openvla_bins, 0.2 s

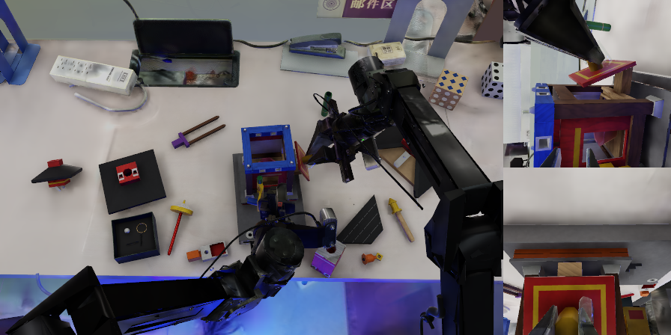R 113 -17 886, -57 44 69, 9 87 -49, 14. L 54 43 813, 21 -68 70, 9 72 68, 19. Camera 862, -1 -48 -88

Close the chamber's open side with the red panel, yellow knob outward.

124 128 128 128 128 128 0 128 128 128 128 128 128 53
